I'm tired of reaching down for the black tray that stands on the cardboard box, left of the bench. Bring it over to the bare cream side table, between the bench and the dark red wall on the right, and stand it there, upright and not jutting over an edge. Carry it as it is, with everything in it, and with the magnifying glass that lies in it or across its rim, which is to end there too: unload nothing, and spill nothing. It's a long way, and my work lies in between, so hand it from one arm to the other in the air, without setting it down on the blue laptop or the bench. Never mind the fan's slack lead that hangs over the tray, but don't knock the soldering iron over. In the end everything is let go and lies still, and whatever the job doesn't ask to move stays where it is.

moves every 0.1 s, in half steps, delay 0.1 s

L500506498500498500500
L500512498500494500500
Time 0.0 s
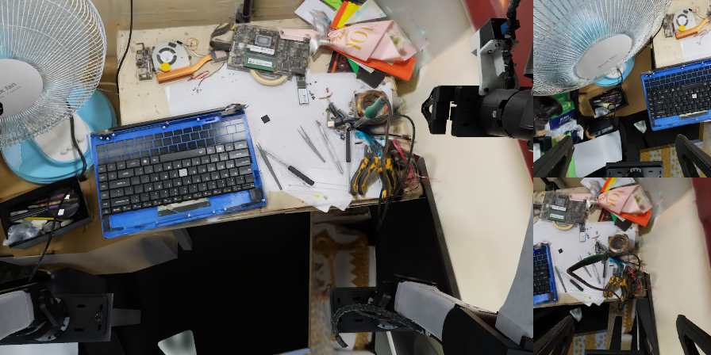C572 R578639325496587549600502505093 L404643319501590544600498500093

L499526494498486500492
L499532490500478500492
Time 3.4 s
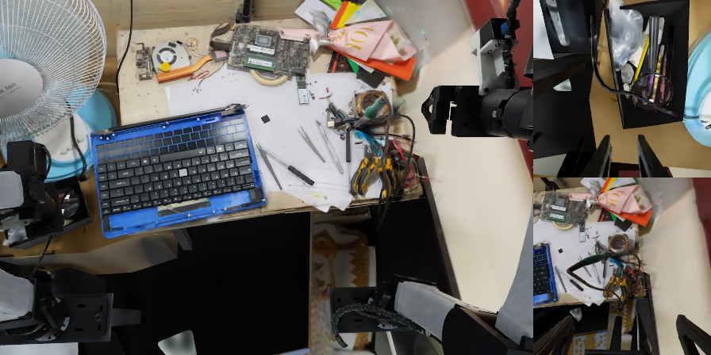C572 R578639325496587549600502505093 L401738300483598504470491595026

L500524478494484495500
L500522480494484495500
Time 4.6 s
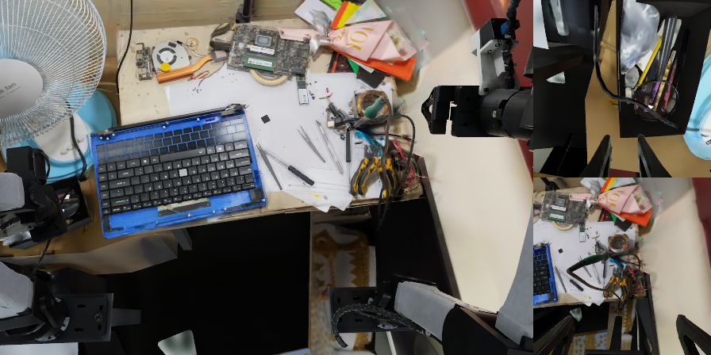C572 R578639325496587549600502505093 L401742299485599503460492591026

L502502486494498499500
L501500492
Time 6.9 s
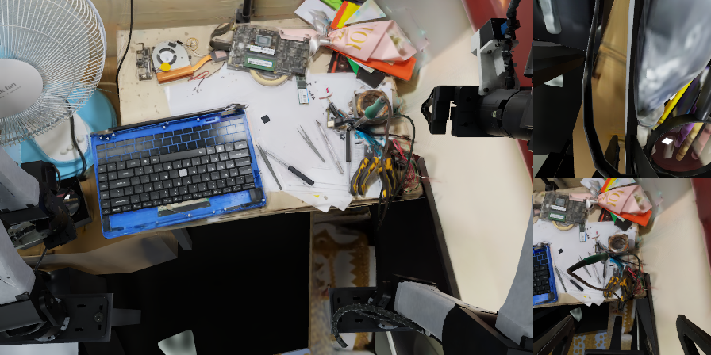C572 R578639325496587549600502505093 L399763298486599500458494591012

L499502508502504498487
hold
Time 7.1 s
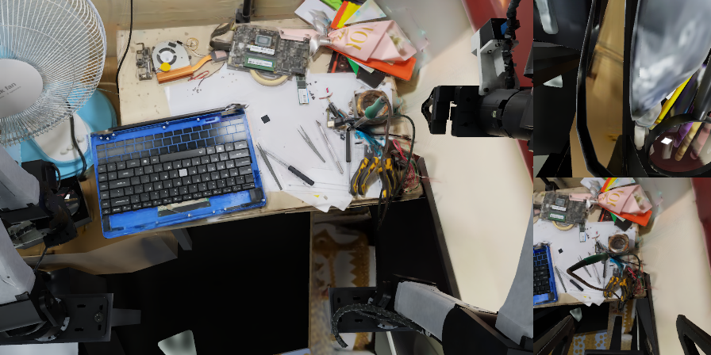C572 R578639325496587549600502505093 L399763299486599501459494591002

hold
hold
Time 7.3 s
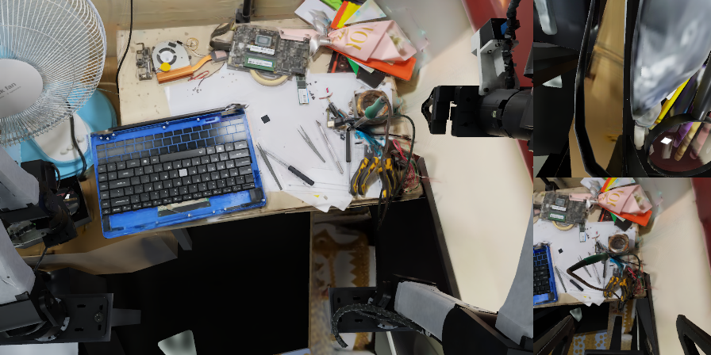C572 R578639325496587549600502505093 L399763299486599501459493591002

L504494500
L504490500
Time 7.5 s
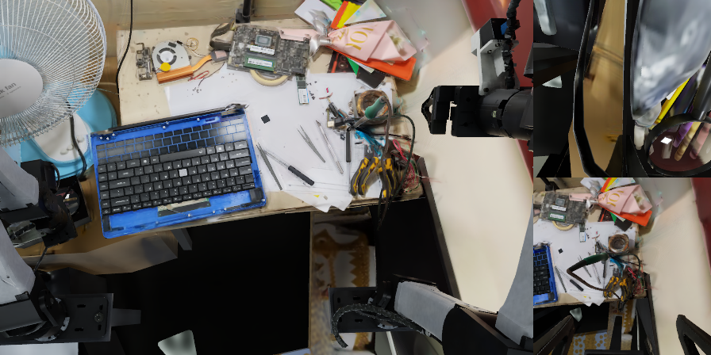C572 R578639325496587549600502505093 L399763299486599501459493591002

L504472500
L502456500
L502432498
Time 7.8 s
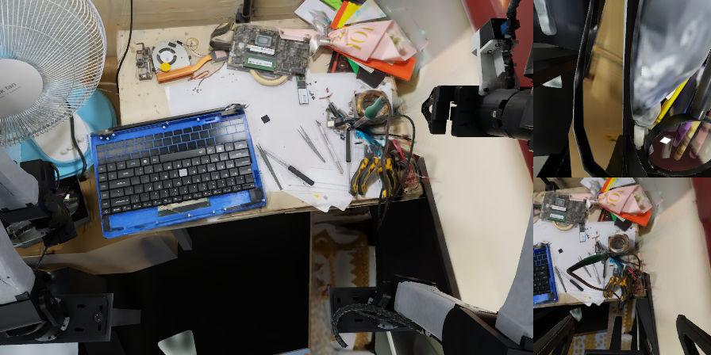C572 R578639325496587549600502505093 L399761299488599501460494592002

L496418498
L493420491501496506498
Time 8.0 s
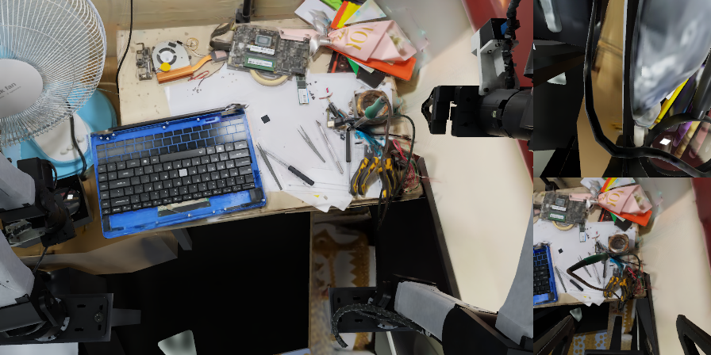C572 R578639325496587549600502505093 L400758299489599501461495592002

L491428491501496506498
L491448487499496506498
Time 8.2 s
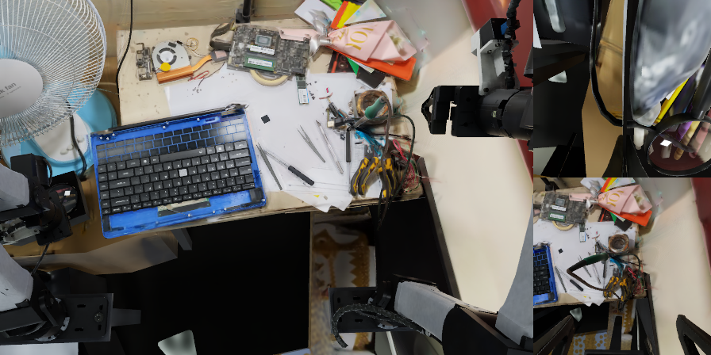C572 R578639325496587549600502505093 L400750299489599503461493592002

L492460485497496506498
L491474491499494506498
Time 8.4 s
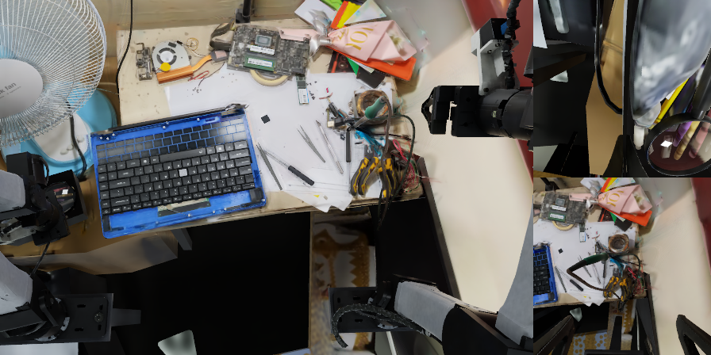C572 R578639325496587549600502505093 L400748298490599501462495592002

L490480497501494506498
L487484505503494506498
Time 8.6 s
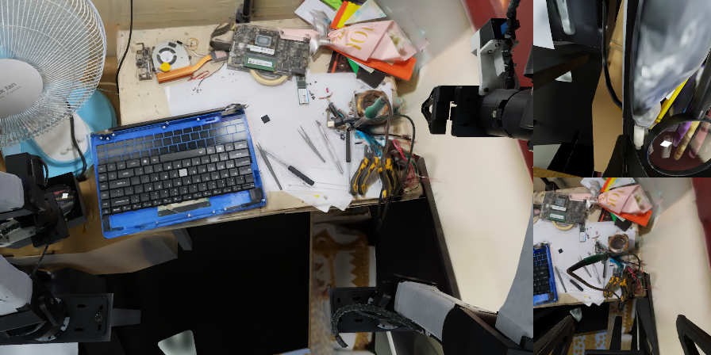C572 R578639325496587549600502505093 L401748296490599500462496592002

L487484509505494509498
L487484513505494509498
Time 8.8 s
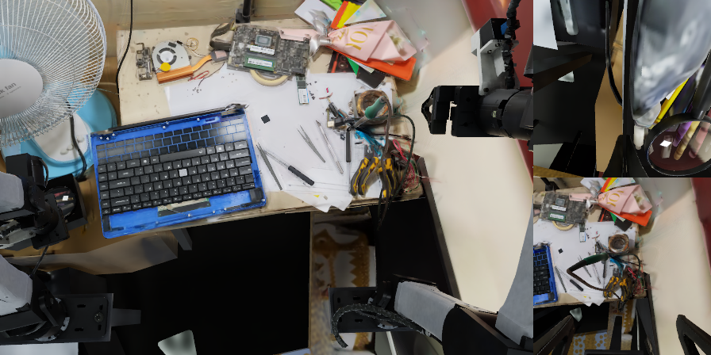C572 R578639325496587549600502505093 L401748296490600499461497592002

L487484513507496509498
L487486511505496509498
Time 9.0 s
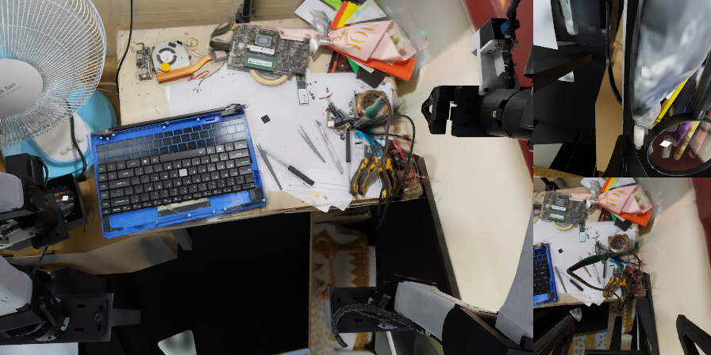C572 R578639325496587549600502505093 L401747296490600500461496592002

L487492507503496506498
L490496501501496506498
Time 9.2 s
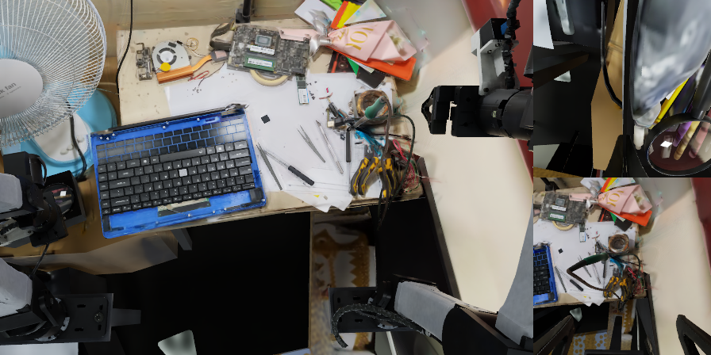C572 R578639325496587549600502505093 L400746297488599502461494592002

L494500499
L496500500
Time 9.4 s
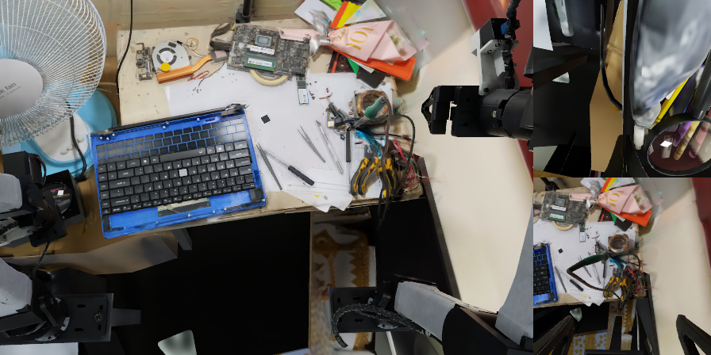C572 R578639325496587549600502505093 L399746297487599501460494591002

hold
hold
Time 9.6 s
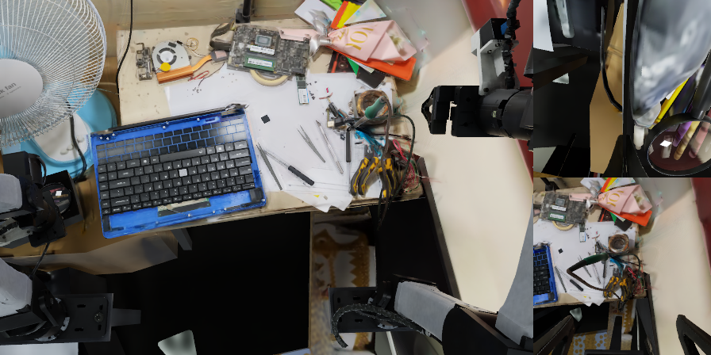C572 R578639325496587549600502505093 L399746297487599501460494591002

hold
hold
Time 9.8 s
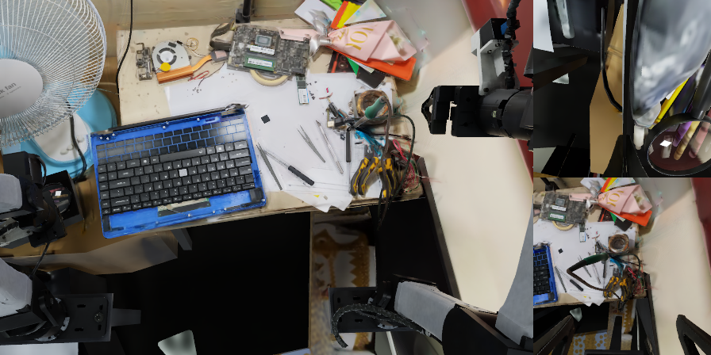C572 R578639325496587549600502505093 L399746297487599501460494591002

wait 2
L503492492496504498498
L504484480492508497498
L507462473490514497498
L510446461486520496498
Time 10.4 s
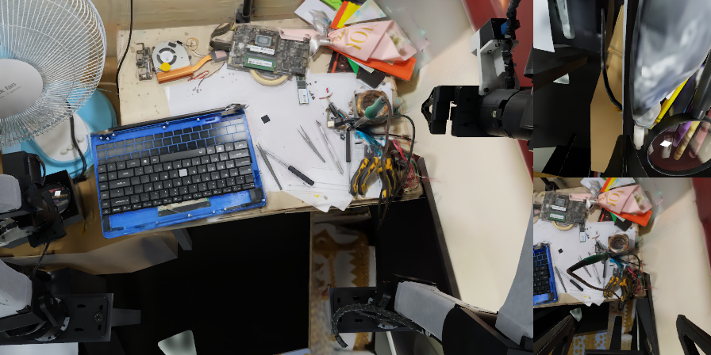C572 R578639325496587549600502505093 L399744297487599501460494592002

L511428457486524496498
L511420455486528496498
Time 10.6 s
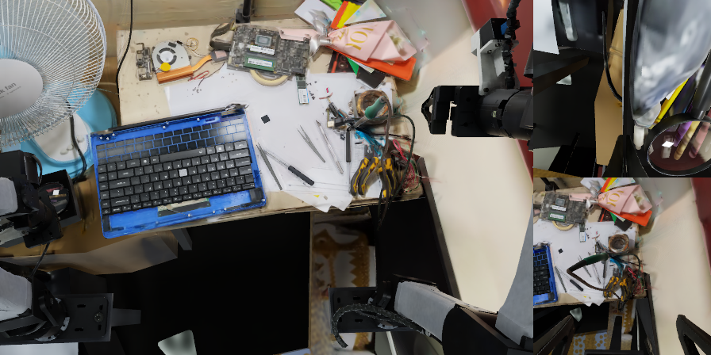C572 R578639325496587549600502505093 L399737296486599502465493593002

L511428455484526496498
L511428453482528496498
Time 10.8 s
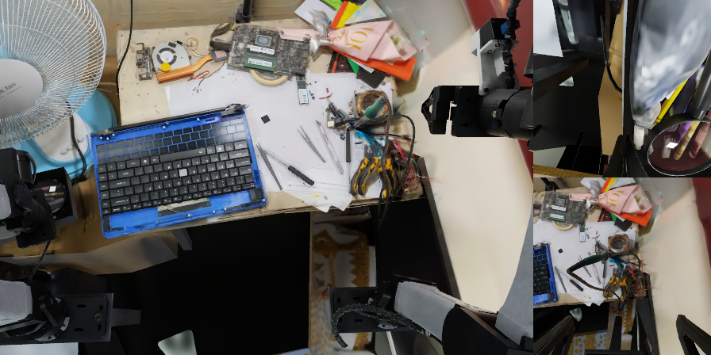C572 R578639325496587549600502505093 L400732295486599504469492595002

L511426455482528496498
L510416465486528496498
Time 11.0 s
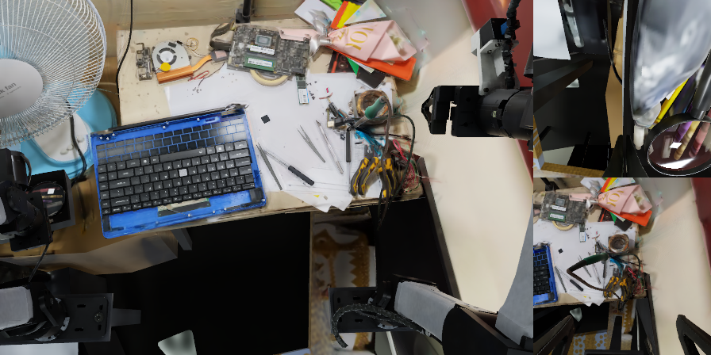C572 R578639325496587549600502505093 L401725290487599501476496597002

L508408481492530497498
L509404489496532500498
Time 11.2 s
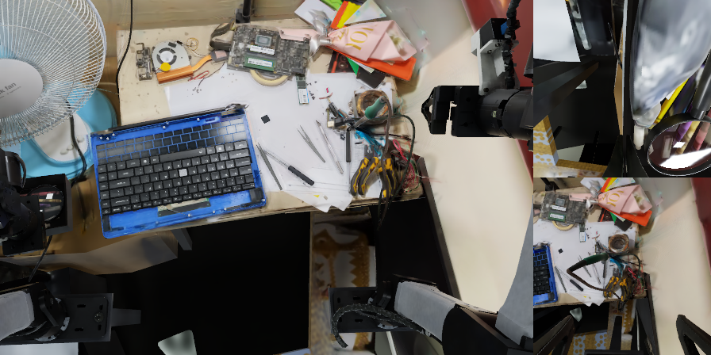C572 R578639325496587549600502505093 L401718289486599502481495598002

L513408489494532499498
L523410492496538500498
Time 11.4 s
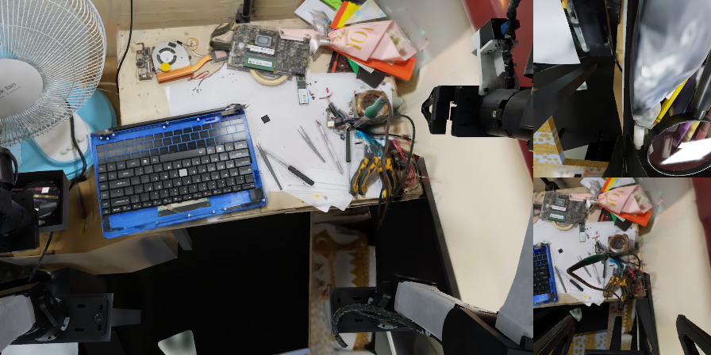C572 R578639325496587549600502505093 L401711289486599505487493599002

L533412496494544499498
L530428497496538498498
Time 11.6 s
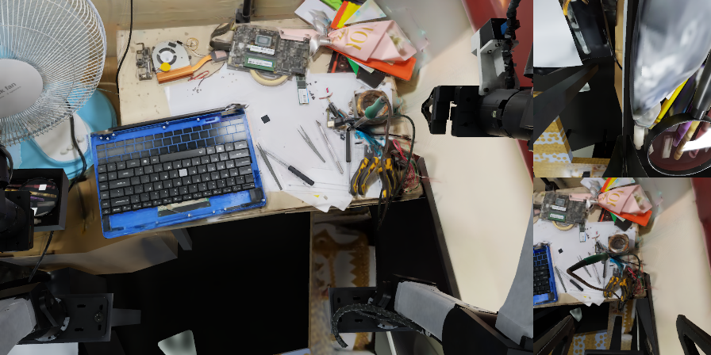C572 R578639325496587549600502505093 L403705289486599505496494600002

R496500500500498500500 L536430506498542498498
R492500499500494500500 L543432511498546498498
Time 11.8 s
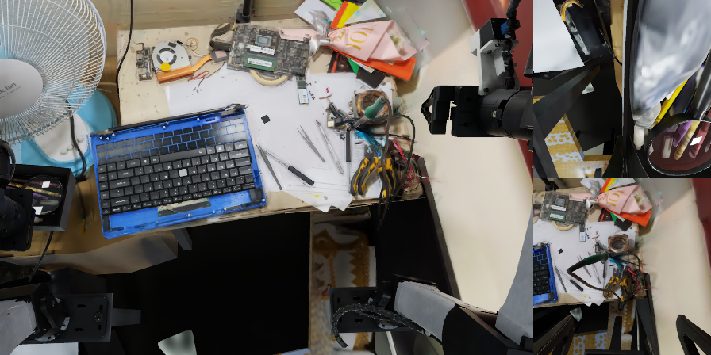C572 R578639325496587549600502505093 L405700289486599507505494600002

R482500500500486500494 L558434518500554498498
R474498499500480500494 L561436527502556498498
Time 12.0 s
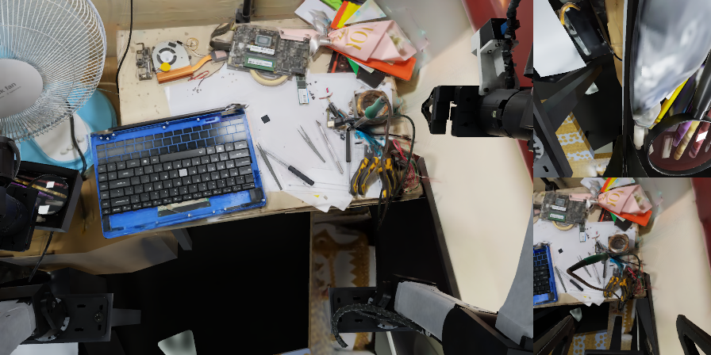C572 R578639325496587549600502505091 L409696290487599508518495598002

R456498497500466500489 L565446527504556498498
R444498496502458502492 L567452530502554498498
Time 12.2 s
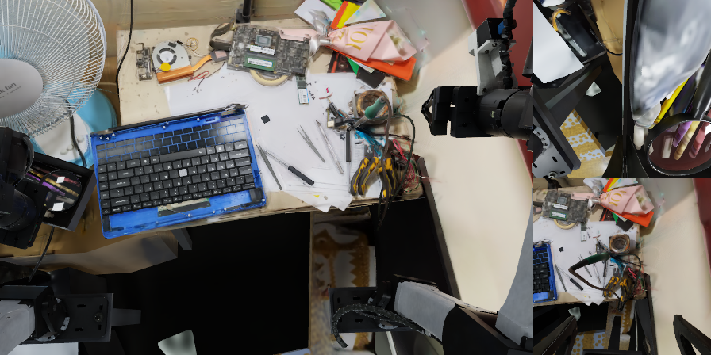C572 R576639325494587549600502509086 L412693291487599510529494596002

R436498495500450502488 L569460532502556498498
R432498495500446502492 L571466534500556498498
